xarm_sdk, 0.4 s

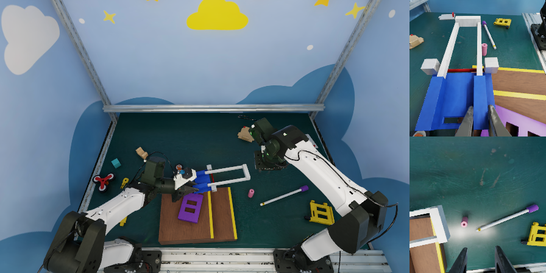R 282 -185 210, 27 -10 -96, -2 -99 10, 34. L 235 83 130, 17 -88 -45, -98 -18 0, 15. Camera -126 36 892, 63 1 -78, 0 -100 -1
right.set_servo_cartesian([282.3, -184.7, 209.7, 174.0, -15.7, 0.3])
right.set_gripper_position(312)
left.set_servo_cartesian([234.5, 82.9, 129.9, -179.6, -63.4, -79.7])
left.set_gripper_position(137)

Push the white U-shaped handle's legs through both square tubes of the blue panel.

right.set_servo_cartesian([272.3, -188.9, 193.1, 175.3, -9.7, 2.0])
right.set_gripper_position(326)
left.set_servo_cartesian([190.4, 83.5, 126.7, -181.1, -63.0, -78.8])
left.set_gripper_position(0)
